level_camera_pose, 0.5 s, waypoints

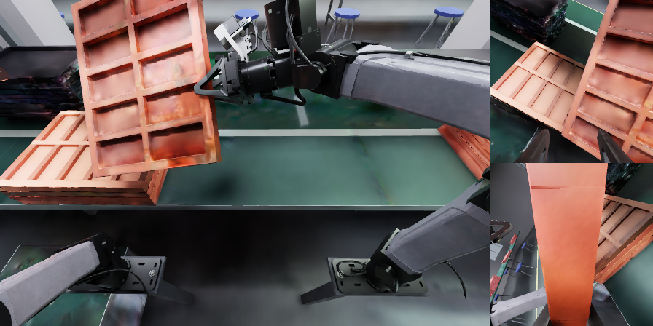R -84 222 358, -96 28 8, 27 73 63, 23. L -373 142 262, -21 61 76, 90 -18 40, 49. Camera 551, -1 79 62, 100 1 0
R479556339404528508527573563023 L407536316479561576590482540049

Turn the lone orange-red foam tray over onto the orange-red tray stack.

R454564350409519464508596528000 L408547341485567572591480538050
